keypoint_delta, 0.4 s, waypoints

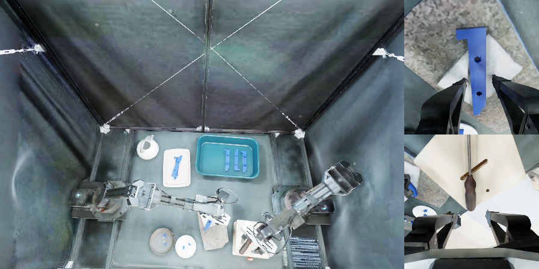R 217 1084 10, -24 93 -27, 74 0 -67, 46. L 74 1218 142, -1 100 -1, 89 0 -45, 32. Camera 1258, 2 89 45, 100 -2 0

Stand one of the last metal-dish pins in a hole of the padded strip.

R500500500497500503503500497 L499478500505499497497500501
